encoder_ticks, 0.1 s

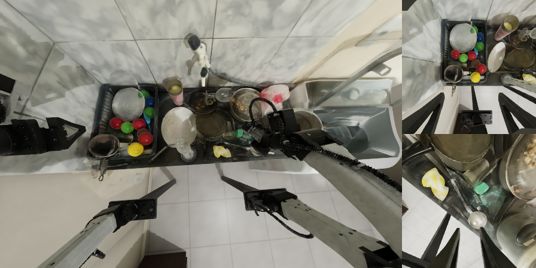R joints 8 81 50 -48 -2 -39, 265 -264 150, 20 6 -98, 73 -68 10, 34. L joints 13 78 98 -83 7 12, 281 355 380, 47 -1 -89, 0 -100 1, 94. Camera 172 10 666, 27 -5 -96, -6 -100 3
2144,2964,2623,1501,2025,1607,34,2198,2935,3164,1102,2124,2180,94

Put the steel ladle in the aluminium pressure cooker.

2222,3087,2546,1698,2060,1485,32,2198,2935,3164,1102,2124,2180,94
